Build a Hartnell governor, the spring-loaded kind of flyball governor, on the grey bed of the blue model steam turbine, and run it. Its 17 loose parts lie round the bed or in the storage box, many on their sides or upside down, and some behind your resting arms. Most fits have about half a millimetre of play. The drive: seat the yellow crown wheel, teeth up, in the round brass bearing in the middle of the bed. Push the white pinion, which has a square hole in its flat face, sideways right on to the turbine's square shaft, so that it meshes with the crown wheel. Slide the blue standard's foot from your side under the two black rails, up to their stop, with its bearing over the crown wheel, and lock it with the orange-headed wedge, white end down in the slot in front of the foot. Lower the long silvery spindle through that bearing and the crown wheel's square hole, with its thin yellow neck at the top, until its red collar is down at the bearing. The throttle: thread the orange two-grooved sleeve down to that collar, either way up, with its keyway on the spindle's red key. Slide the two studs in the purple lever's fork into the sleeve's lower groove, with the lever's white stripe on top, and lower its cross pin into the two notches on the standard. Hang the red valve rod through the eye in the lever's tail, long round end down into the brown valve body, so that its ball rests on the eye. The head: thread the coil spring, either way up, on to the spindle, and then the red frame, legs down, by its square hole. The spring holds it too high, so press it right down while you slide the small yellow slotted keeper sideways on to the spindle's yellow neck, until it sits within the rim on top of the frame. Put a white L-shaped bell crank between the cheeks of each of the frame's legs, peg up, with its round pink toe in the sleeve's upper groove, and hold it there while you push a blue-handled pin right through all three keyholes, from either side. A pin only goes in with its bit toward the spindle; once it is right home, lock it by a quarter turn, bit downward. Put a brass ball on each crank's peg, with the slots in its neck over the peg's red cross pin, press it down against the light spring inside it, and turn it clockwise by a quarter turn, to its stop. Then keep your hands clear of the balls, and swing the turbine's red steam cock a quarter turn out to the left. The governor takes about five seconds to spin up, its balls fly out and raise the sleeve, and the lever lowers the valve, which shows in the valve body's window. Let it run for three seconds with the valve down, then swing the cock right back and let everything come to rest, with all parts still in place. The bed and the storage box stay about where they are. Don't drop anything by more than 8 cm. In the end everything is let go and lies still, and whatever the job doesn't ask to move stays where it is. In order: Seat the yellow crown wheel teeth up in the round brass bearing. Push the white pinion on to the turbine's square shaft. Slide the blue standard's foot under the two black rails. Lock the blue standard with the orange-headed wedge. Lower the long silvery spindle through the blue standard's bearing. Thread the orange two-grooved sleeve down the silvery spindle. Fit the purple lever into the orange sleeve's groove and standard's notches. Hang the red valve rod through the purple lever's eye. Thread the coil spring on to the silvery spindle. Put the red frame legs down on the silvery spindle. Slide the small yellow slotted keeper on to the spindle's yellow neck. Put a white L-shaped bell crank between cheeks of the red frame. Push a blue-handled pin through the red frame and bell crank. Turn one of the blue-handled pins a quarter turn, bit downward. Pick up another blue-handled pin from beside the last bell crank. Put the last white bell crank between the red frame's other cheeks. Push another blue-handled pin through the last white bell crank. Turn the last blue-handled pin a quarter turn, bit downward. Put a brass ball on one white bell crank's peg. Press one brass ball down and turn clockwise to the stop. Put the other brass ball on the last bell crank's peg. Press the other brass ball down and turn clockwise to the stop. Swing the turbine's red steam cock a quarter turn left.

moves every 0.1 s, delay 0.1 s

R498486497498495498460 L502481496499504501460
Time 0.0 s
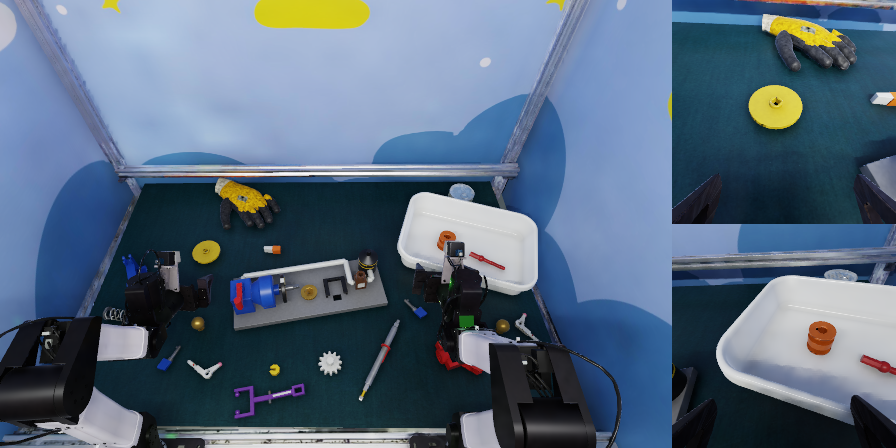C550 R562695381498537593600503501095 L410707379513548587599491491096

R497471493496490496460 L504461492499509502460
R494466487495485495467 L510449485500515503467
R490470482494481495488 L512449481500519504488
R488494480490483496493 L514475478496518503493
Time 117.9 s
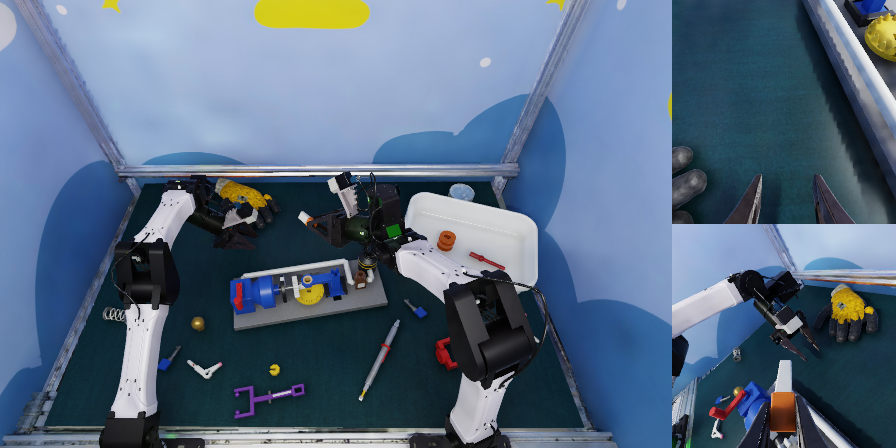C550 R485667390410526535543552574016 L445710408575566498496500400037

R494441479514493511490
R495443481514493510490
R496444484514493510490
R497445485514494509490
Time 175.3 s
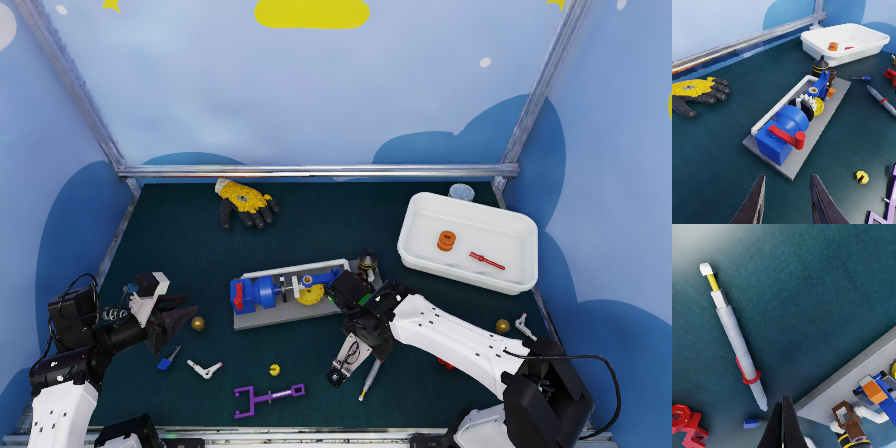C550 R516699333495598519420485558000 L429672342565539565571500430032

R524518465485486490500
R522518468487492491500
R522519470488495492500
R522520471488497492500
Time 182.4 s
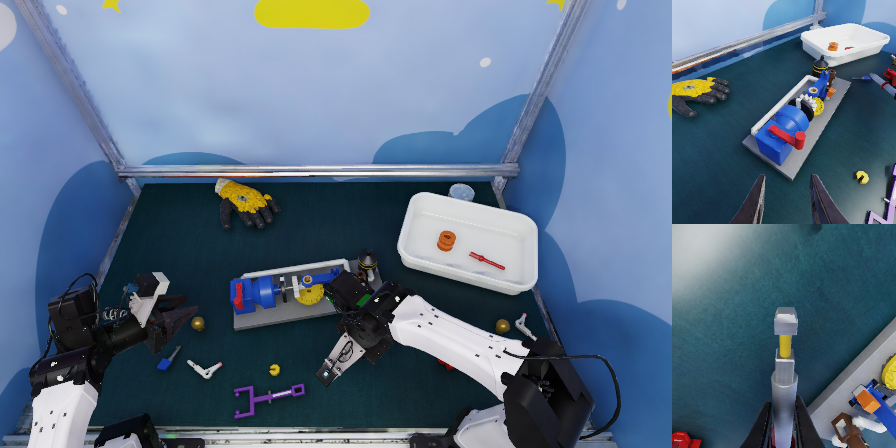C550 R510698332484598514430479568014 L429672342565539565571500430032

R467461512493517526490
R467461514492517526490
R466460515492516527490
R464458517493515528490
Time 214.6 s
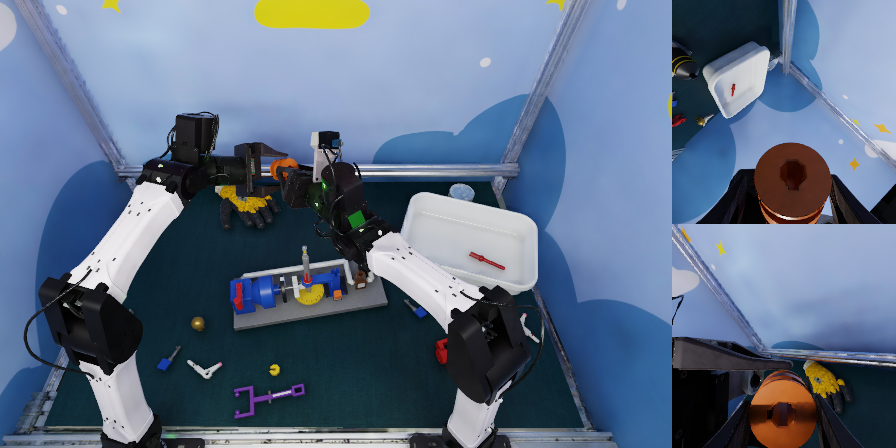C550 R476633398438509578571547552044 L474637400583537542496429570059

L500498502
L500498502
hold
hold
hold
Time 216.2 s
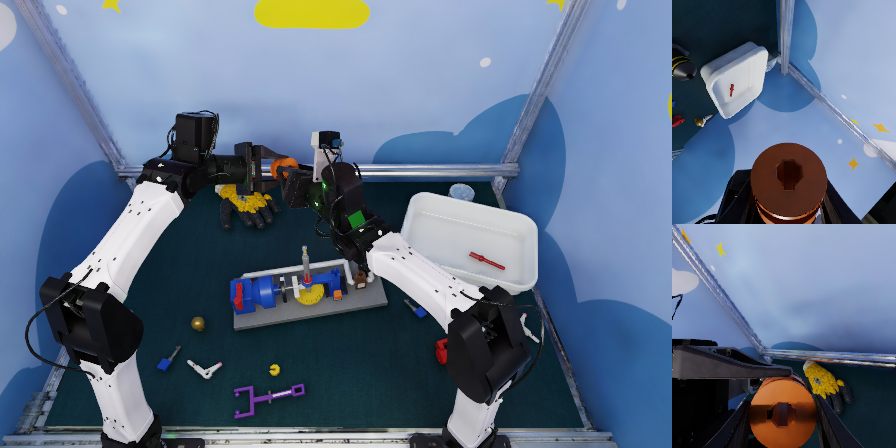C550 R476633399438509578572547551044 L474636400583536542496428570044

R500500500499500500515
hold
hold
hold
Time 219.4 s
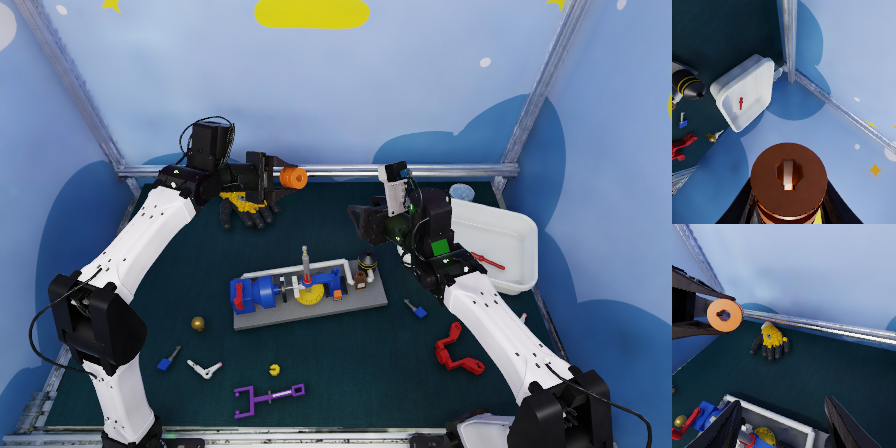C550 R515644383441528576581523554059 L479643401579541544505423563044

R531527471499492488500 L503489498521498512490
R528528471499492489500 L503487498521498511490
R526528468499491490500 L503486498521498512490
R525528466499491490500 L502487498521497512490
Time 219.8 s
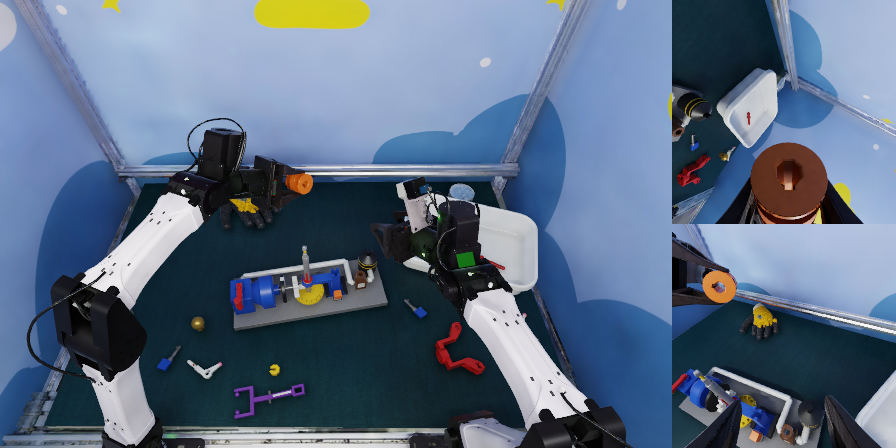C550 R526650377442534574581515557059 L481646400575544550515416552044

R524528466499491491500 L501488499520497512490
R522528463499491492500 L501488499520497512490
R520529461499490493500 L500487499520497512490
R517529461499490494500 L500486498520497512490
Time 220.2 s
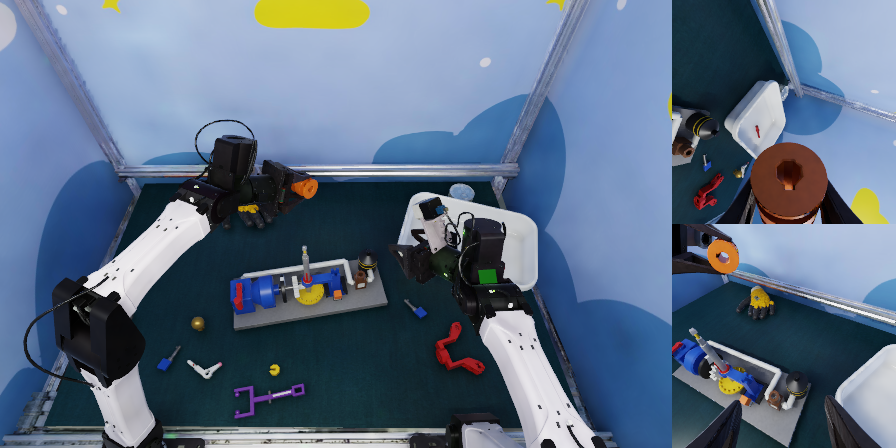C550 R535656369442539571579508560059 L484648400570545555525412541044

R515529459500490496500 L499485498520498512490
R512530456500490497500 L499484498520497512490
R510529457500490498500 L498483498520497512490
R506527455502489499500 L498484497520497512490
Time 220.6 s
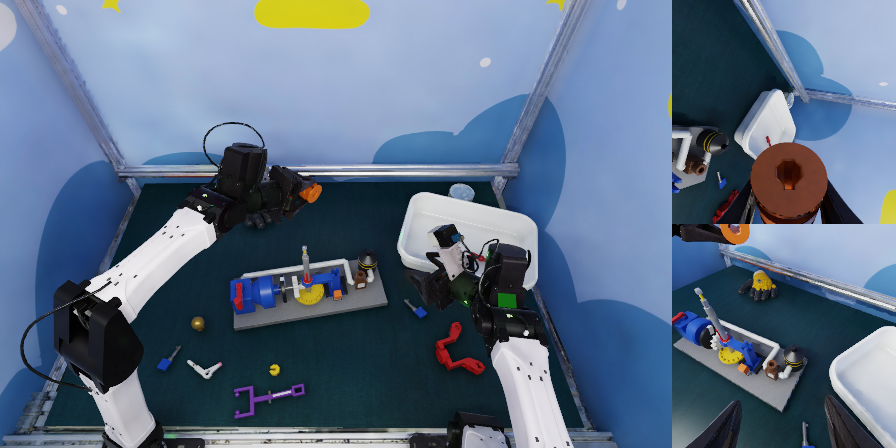C550 R543663359441541569577503564059 L486650399565546560536411529044

R504528454504489501500 L498484497520497513490
R502528454504490502500 L498483497519497512490
R496520466502491502500 L498483496521496514490
R492511479501491502500 L497484495523496516490
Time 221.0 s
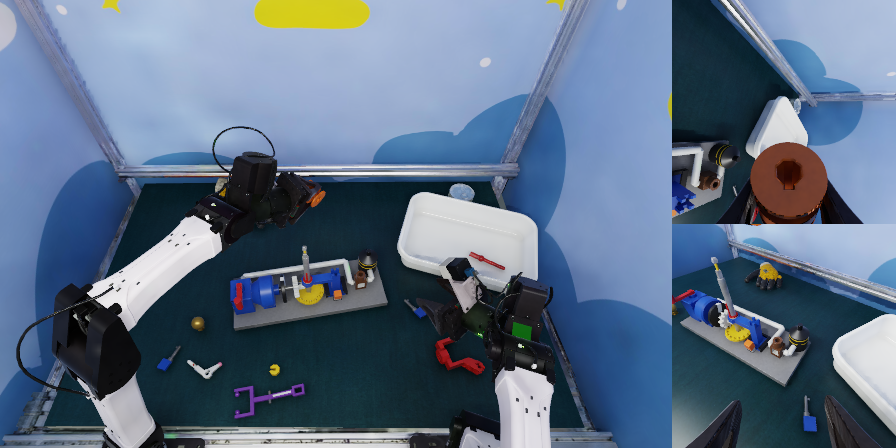C550 R548669348439539569575498567059 L488651397560546566547414518044

R490507487500493503500 L496484493524496518490
R493508491498495503500 L495482494524496519490
R494508492498496503500 L494481494525495519490
R495508492498497503500 L493481494525494520490
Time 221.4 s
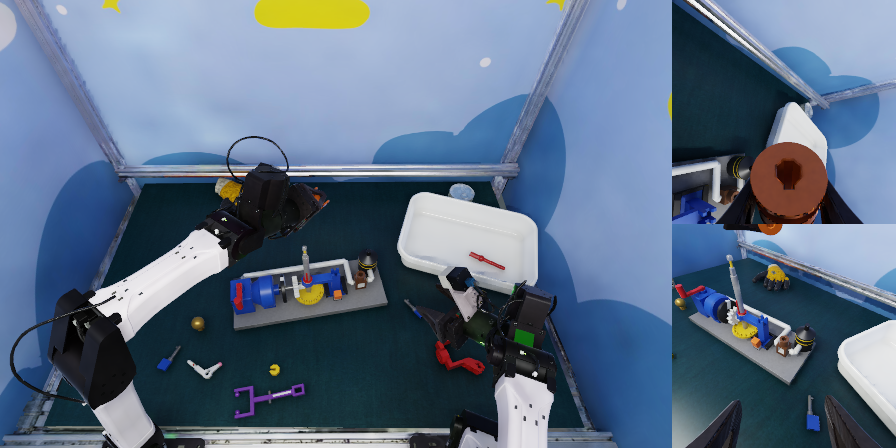C550 R546669345436537567571496570059 L490653394552545572562422504044

R496507494497498503500 L491481492524494520490
R498504496498499502500 L490480492524493520490
L487480491523492520490
L487480490523492520490
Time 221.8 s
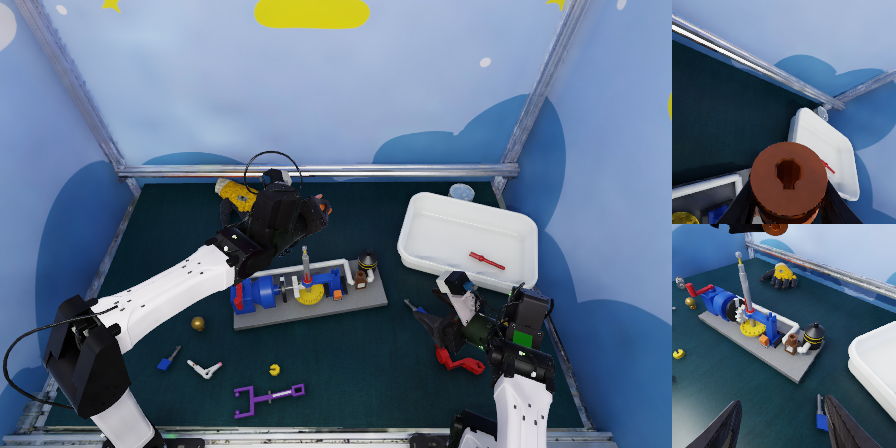C550 R545671343433537565569499572059 L491654390543542580577437491044

L486480489522492521490
L484481488522491521490
L483481486521490521490
L481482485520490521490
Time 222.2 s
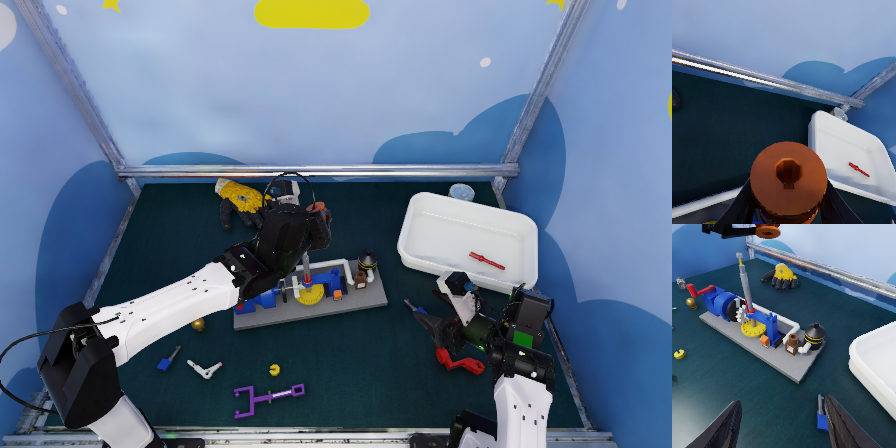C550 R545671343433537565569499572059 L491655385533537587589457484044

L480483483519489521490
L478484482519489522490
L478486485516489518490
L479488488514490515490
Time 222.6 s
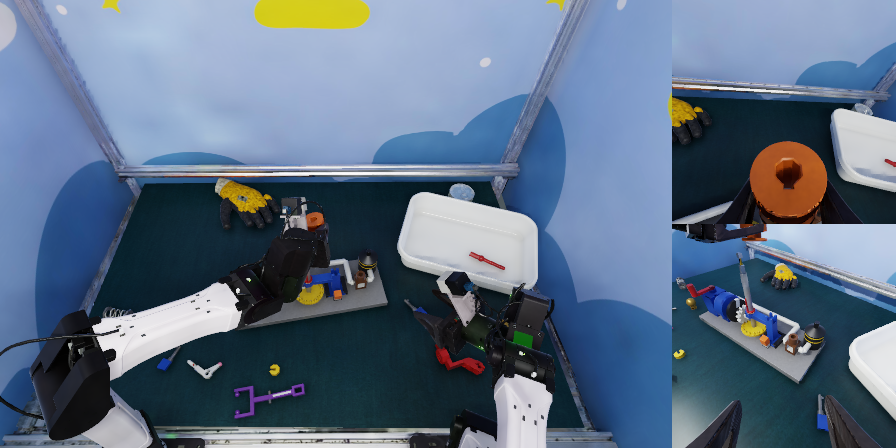C550 R545671343433537565569499572059 L489657379523530592597481482044

L480489490512490512490
L481490490511490511490
L484488492509492507490
L486489495507493503490
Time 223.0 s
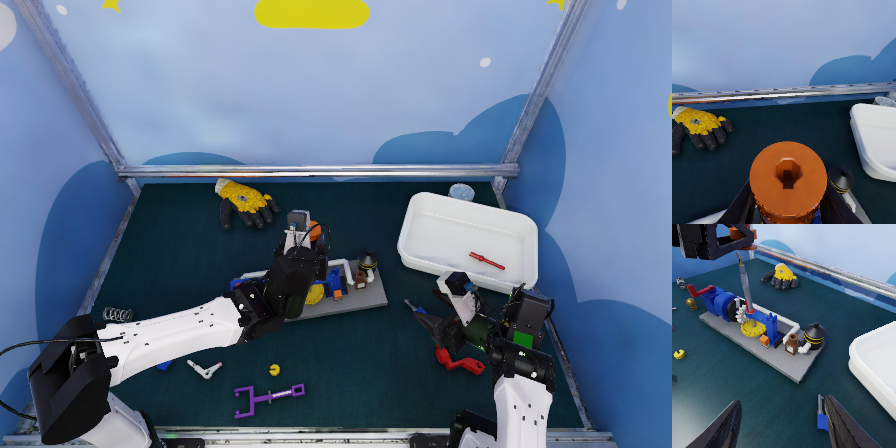C550 R545671343433537565569499572059 L486659376515526595599497485044

L487490498506494500490
L489492498505495499490
L490494498504496499490
L491495498504496499490
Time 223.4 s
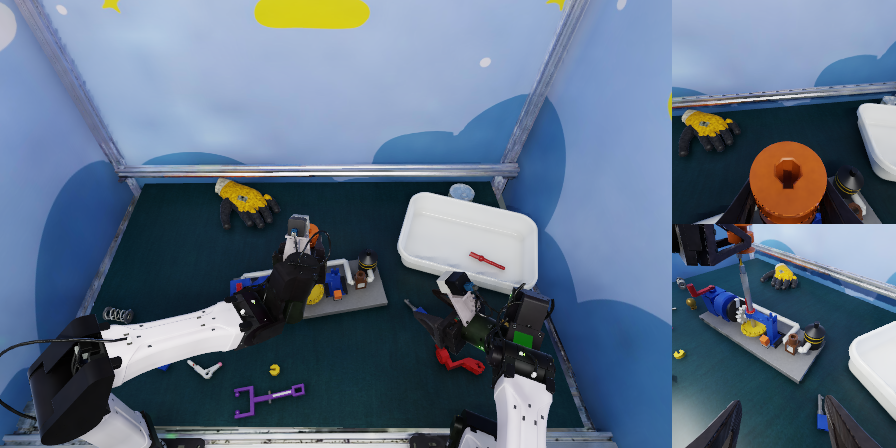C550 R545671343433537565569499572059 L485660375512523596599500487044

L492496498503496499490
L492497498503496499490
L493496498503496499490
L493495498503496499490
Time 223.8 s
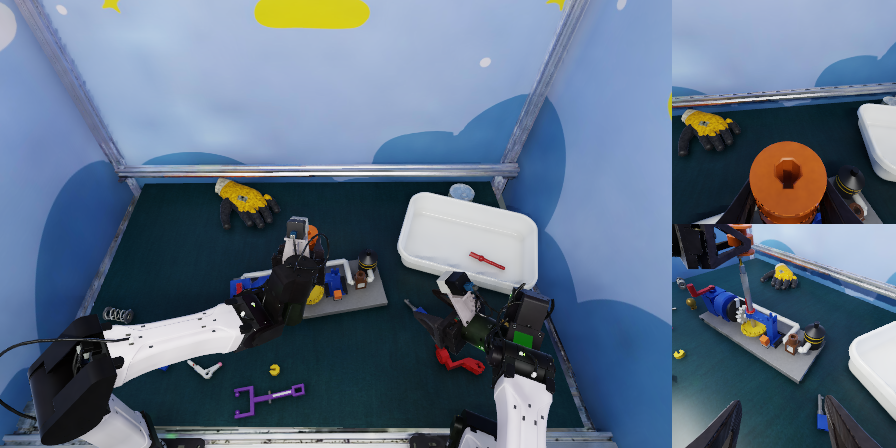C550 R545671343433537565569499572059 L485661375512522597599499487044

L493495499502496500490
L493495499502496500490
L493495499502496500490
L493495499502496500490
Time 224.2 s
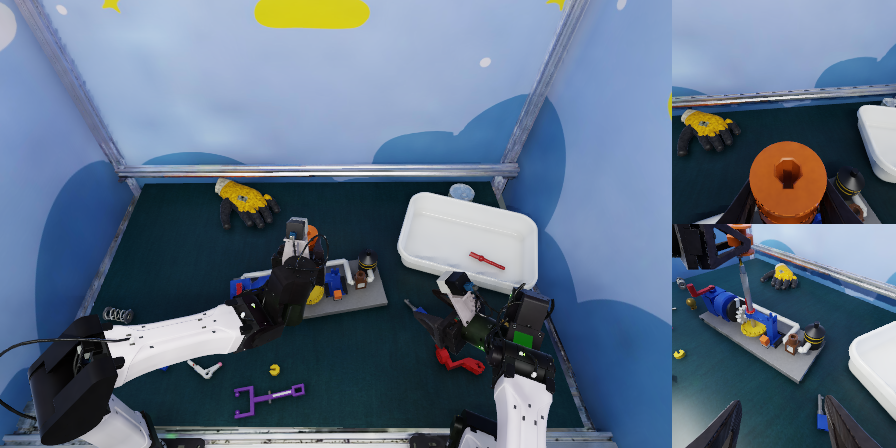C550 R545671343433537565569499572059 L485661375512522597599499488044

L494496499502497500490
L496496499
L497497499
L499496499
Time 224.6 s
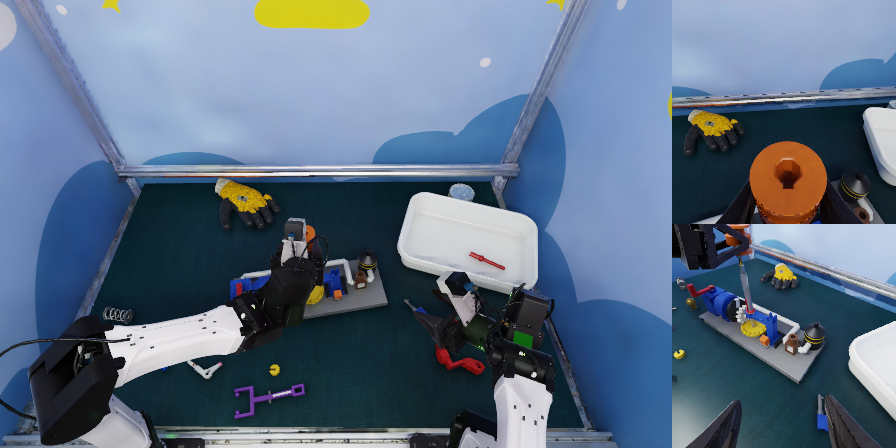C550 R545671343433537565569499572059 L483661375509521597600499491044

L499496499
L500497499
L500498499
hold
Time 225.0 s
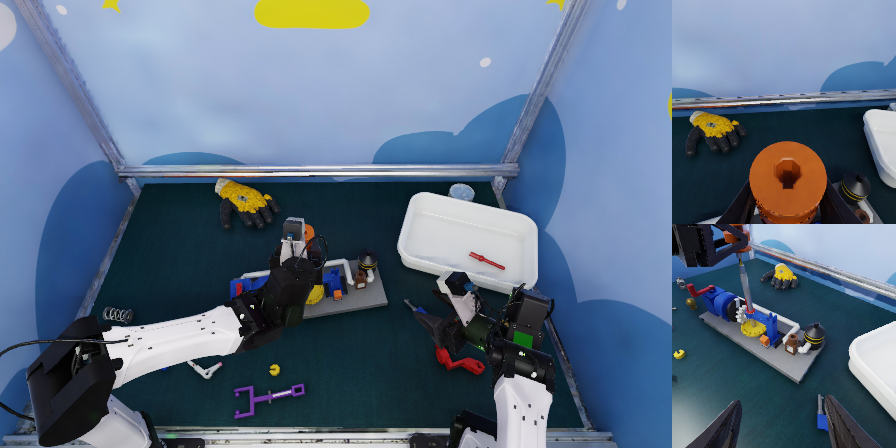C550 R545671343433537565569499572059 L483660375509520598600499491044

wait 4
L498500500500498500490
L496500499500496500490
L496500499500496500490
L497500500500496500490
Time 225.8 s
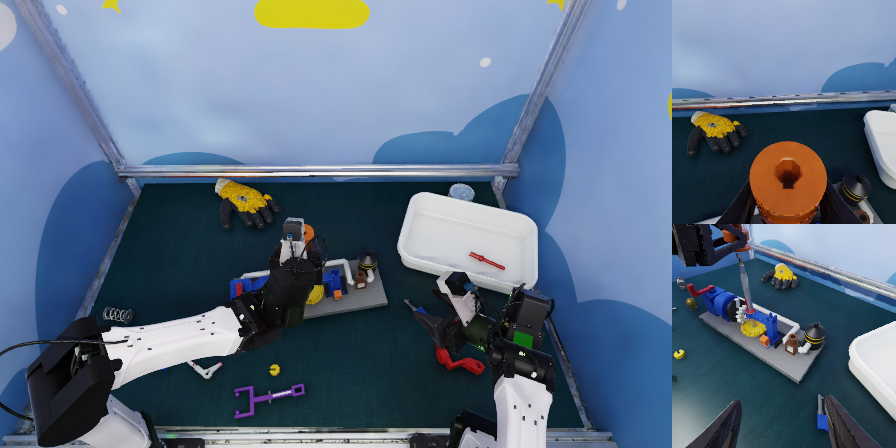C550 R545671343433537565569499572059 L483660374508519598600499492044

L498501500
L498501501
hold
hold
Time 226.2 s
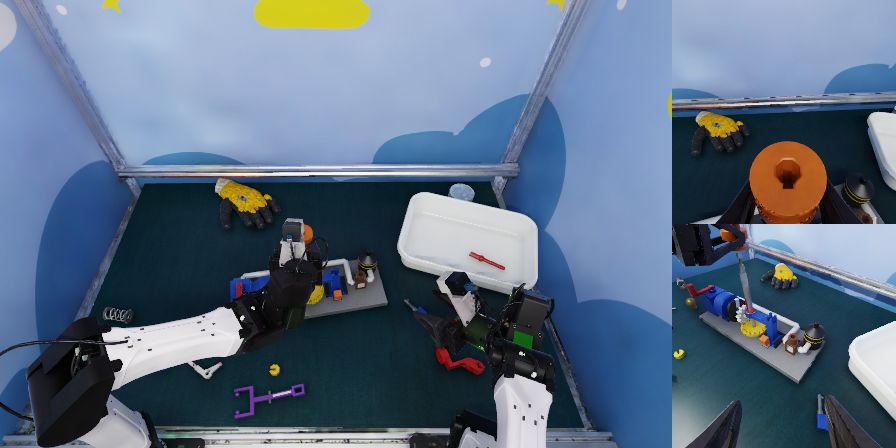C550 R545671343433537565569499572059 L482659374506519598600500494044

hold
hold
hold
L501500501
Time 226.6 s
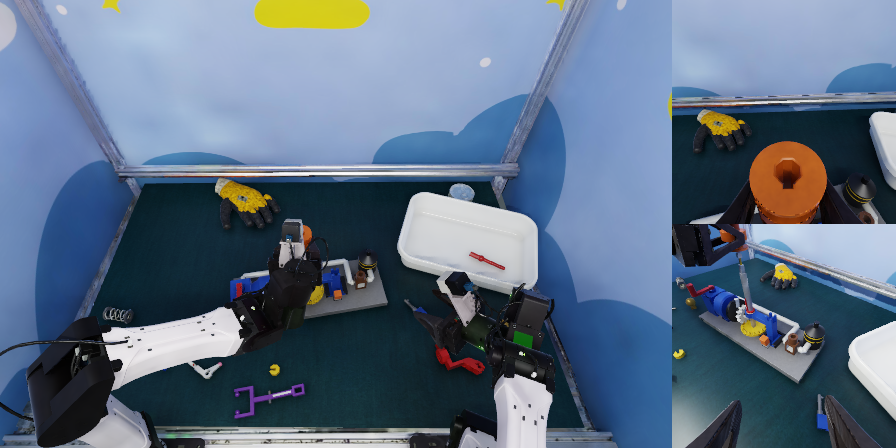C550 R545671343433537565569499572059 L482660374505519598600499495044

L502499501
L502499501
L502500501
L501502501
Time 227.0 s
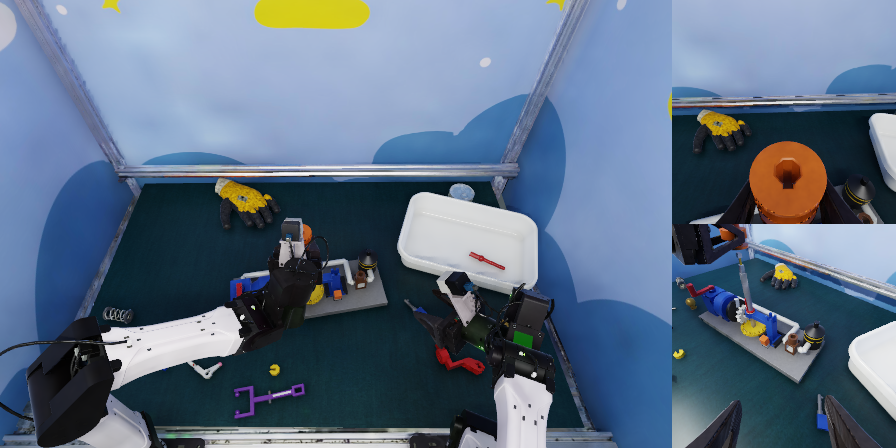C550 R545671343433537565569499572059 L482659374505519598600499495044

L501503501
L501503500
hold
hold
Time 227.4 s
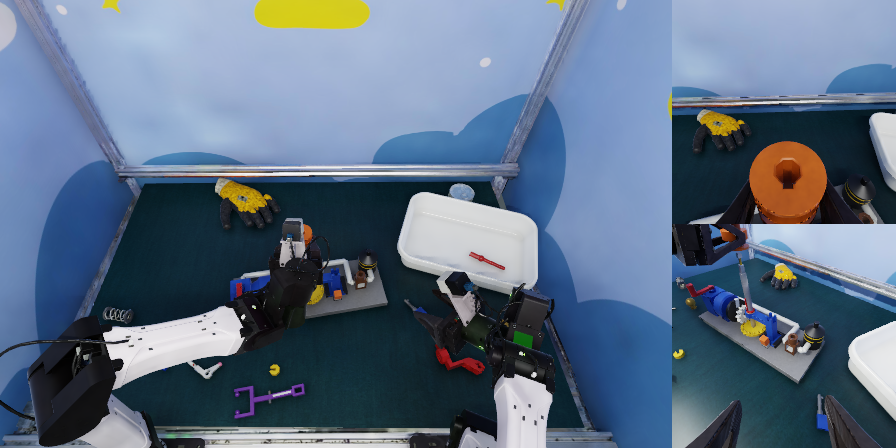C550 R545671343433537565569499572059 L482660374505519598600499495044

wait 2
L500501500
L500502501
L500504501
L500505501
L499505500
L499505500
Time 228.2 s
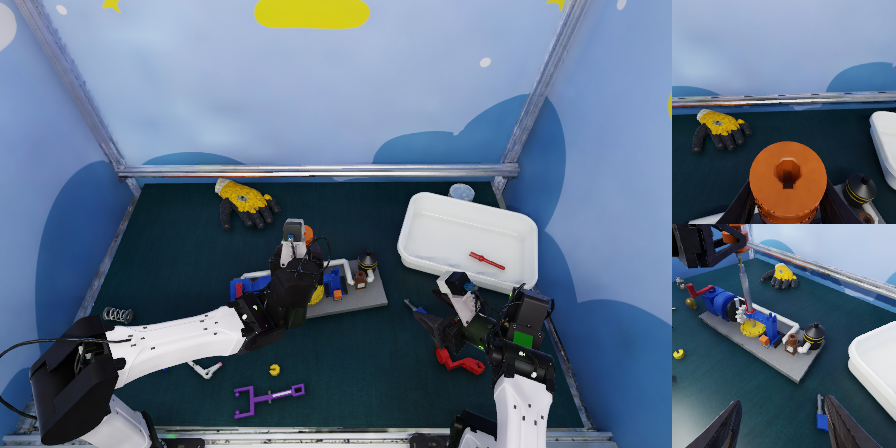C550 R545671343433537565569499572059 L482660375505520598600499495044

L499506500
L499508500
L498512500
L498514499500501500490
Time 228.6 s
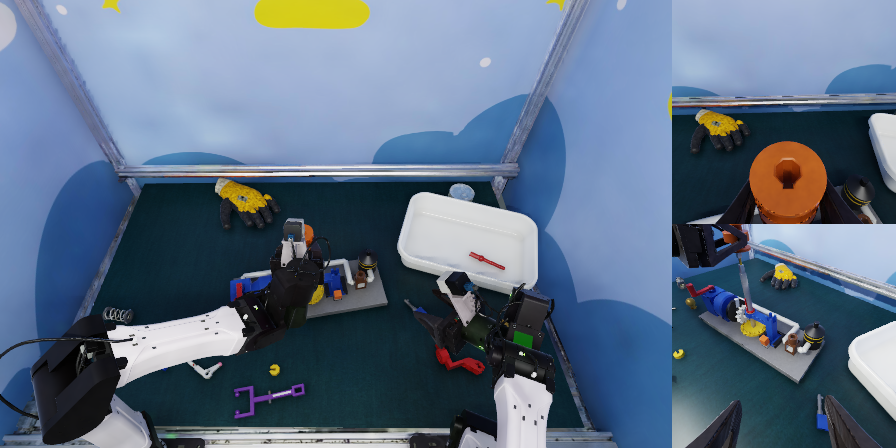C550 R545671343433537565569499572059 L483660375505519598600498495044

L498515499
L498515499
L499514500
L499514499
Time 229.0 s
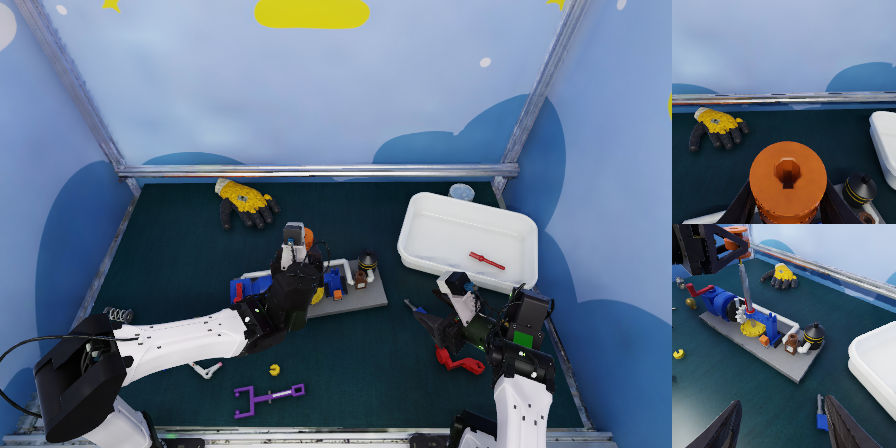C550 R545671343433537565569499572059 L482663375505519598600498495044

L499514499
L499515499
L499514499
L499515499
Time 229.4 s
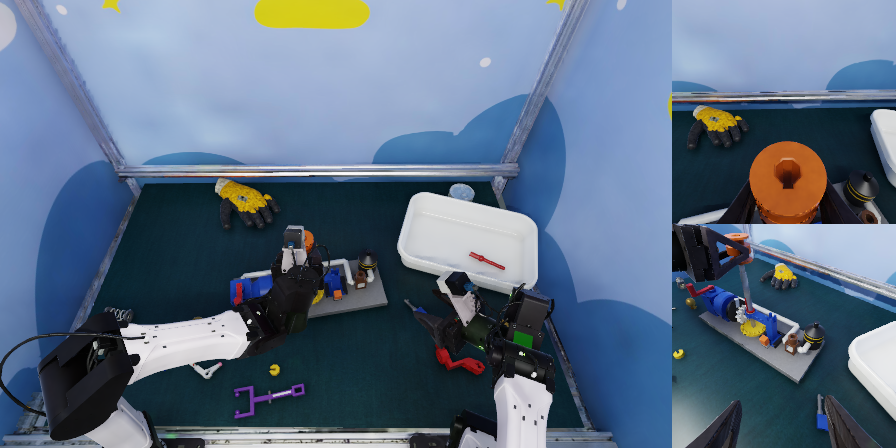C550 R545671343433537565569499572059 L482666375505518598600498495044

L499515498
L499514498
L499512498
L499511498
